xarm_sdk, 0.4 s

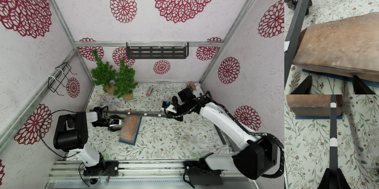R 267 -115 179, 12 52 -84, 97 -23 -1, 14. L 270 212 55, 14 -85 -51, -95 3 -32, 71. Camera -56 59 795, 63 0 -77, -1 -100 0
right.set_servo_cartesian([266.9, -115.3, 179.3, -179.2, -32.4, 76.0])
right.set_gripper_position(128)
left.set_servo_cartesian([270.4, 211.9, 54.8, -148.1, -53.3, -118.3])
left.set_gripper_position(638)

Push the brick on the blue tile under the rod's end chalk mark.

right.set_servo_cartesian([267.9, -114.3, 184.3, -179.7, -32.9, 76.4])
right.set_gripper_position(0)
left.set_servo_cartesian([261.4, 189.8, 54.4, -149.2, -53.6, -122.0])
left.set_gripper_position(633)
